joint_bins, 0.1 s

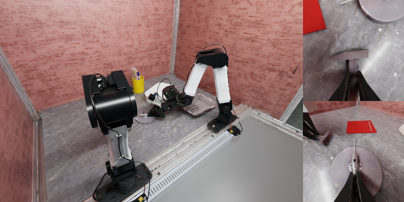R joints 42 110 32 46 -11 -5, 288 4 23, 49 70 -53, 82 -57 0, 11. L joints -10 79 29 -20 15 35, 242 213 20, 27 -32 -91, -75 -66 0, 21. Camera -270 375 561, 69 -47 -55, -57 -82 0

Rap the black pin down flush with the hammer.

128 128 128 128 128 128 0 128 124 132 117 128 129 0
